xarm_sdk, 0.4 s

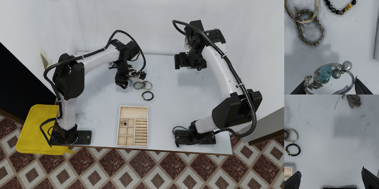R 280 -252 230, 28 1 -96, 4 -100 1, 88. L 287 44 85, -8 -5 -100, -98 19 7, 68. Camera -196 -45 872, 46 0 -89, 0 -100 0
right.set_servo_cartesian([280.2, -252.5, 230.3, 179.6, -16.0, 2.6])
right.set_gripper_position(810)
left.set_servo_cartesian([286.8, 43.6, 85.1, 176.2, -3.9, -100.6])
left.set_gripper_position(627)

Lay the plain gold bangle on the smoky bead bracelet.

right.set_servo_cartesian([288.2, -213.7, 194.4, 179.3, -12.0, 0.5])
right.set_gripper_position(804)
left.set_servo_cartesian([279.5, 76.7, 127.8, 179.5, -5.8, -94.6])
left.set_gripper_position(580)
